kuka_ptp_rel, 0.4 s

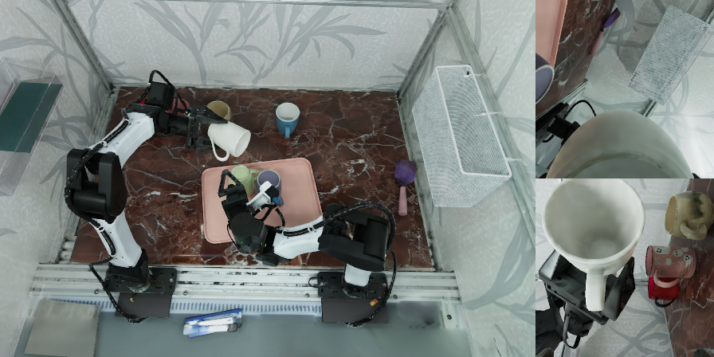R joints 76 99 39 57 57 89, 233 54 202, 94 34 -4, -2 -8 -100, 76. L joints -7 107 82 -37 74 -55, 370 86 231, -4 -97 -23, 44 -23 87, 76. Camera -163 -46 989, 46 -1 -89, 2 -100 2

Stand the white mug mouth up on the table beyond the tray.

R: PTP_REL {A1 -0.70, A2 0.45, A3 0.55, A4 2.11, A5 -0.32, A6 -1.31}
R: GRIP(75.8)
L: PTP_REL {A1 -0.01, A2 0.06, A3 -0.04, A4 0.14, A5 -0.02, A6 -0.05}
L: GRIP(35.1)
